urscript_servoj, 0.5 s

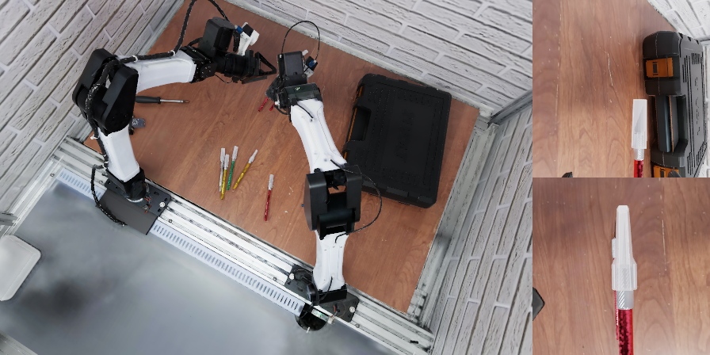R joints 38 127 109 -39 -2 46, 440 50 116, 40 37 -84, -4 -90 -42, 6. L joints -10 111 71 1 37 -46, 477 115 131, 50 -71 -50, 3 -57 82, 50. Camera 11 -130 908, 23 12 -97, 47 -88 0
servoj([0.6650, 2.2115, 1.9004, -0.6729, -0.0396, 0.8053]) # right
rq_move(238) # right
servoj([-0.1761, 1.9326, 1.2379, 0.0132, 0.6511, -0.7983]) # left
rq_move(120) # left

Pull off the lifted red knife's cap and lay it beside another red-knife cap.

servoj([0.6540, 2.2613, 1.9873, -0.6810, -0.0798, 0.7921]) # right
rq_move(255) # right
servoj([-0.2704, 2.1256, 1.3793, 0.1451, 0.6044, -0.8967]) # left
rq_move(119) # left
